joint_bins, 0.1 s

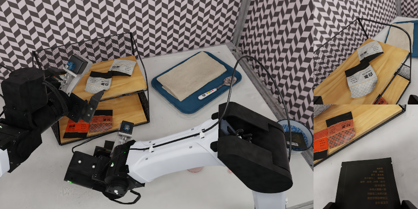R joints 65 109 71 -31 44 85, 274 13 87, 74 -6 -68, -34 -89 -29, 69. L joints -32 83 59 5 5 22, 386 49 265, 75 -58 -32, -66 -68 -32, 91. Camera -117 4 745, 63 -17 -76, -26 -96 0

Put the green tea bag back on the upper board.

124 119 124 131 116 129 187 132 123 118 138 138 139 255
